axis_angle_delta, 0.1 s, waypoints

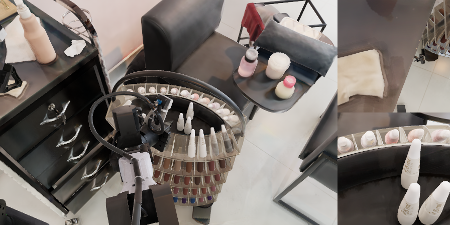R 404 -86 805, 84 -20 -51, -23 -97 2, 22. L 278 280 996, 45 1 -89, 2 -100 0, 92. Camera 6 -242 1522, 51 19 -84, 35 -94 0

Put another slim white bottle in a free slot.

right position: -0.3 -1.3 1.0; rotation: -0.14 -0.96 0.26 2.3; gripper: 2.1
left position: 0.0 0.0 0.0
